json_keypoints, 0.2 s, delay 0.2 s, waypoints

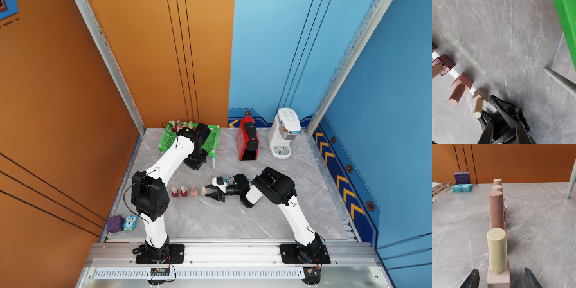R 276 114 32, 1 99 -11, 100 -1 -1, 42. L 342 156 169, 13 0 -99, 78 -61 10, 21. Camera -124 66 892, 64 0 -77, 0 -100 -1
{"right": {"points": [274.5, -5.2, 45.6, 245.0, 114.5, 32.9, 306.8, 113.7, 32.1]}, "left": {"points": [326.5, 156.7, 287.9, 357.9, 143.7, 171.0, 325.6, 168.9, 166.7]}}

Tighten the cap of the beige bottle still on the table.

{"right": {"points": [274.6, -3.2, 43.8, 253.5, 116.2, 31.0, 296.5, 115.9, 30.1]}, "left": {"points": [278.1, 146.3, 224.6, 296.5, 126.2, 106.0, 257.5, 135.9, 105.1]}}
